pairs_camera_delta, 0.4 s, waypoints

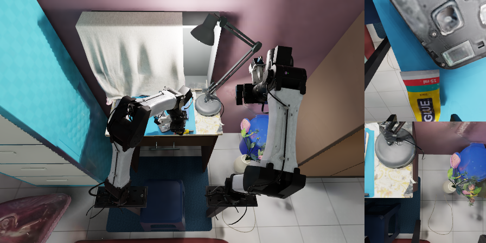R 249 -86 695, -1 6 100, 100 -3 1, 95. L -4 40 943, 17 57 80, 15 -82 55, 48. Camera 856, 1 -52 -85

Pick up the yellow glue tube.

L: position x=+1 y=+10 z=+16 rotation rx=-0.1 ry=+0.2 rz=-0.3 grip=-1
